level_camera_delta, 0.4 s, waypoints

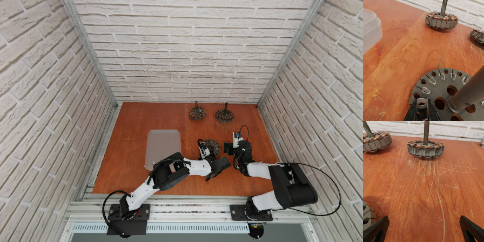R 333 811 487, 2 46 89, 100 -8 2, 92. L 146 845 444, -15 42 89, 94 -22 26, 12. Camera 886, 1 78 63, 100 -2 0

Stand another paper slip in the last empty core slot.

R500500500 L500504500500500500497
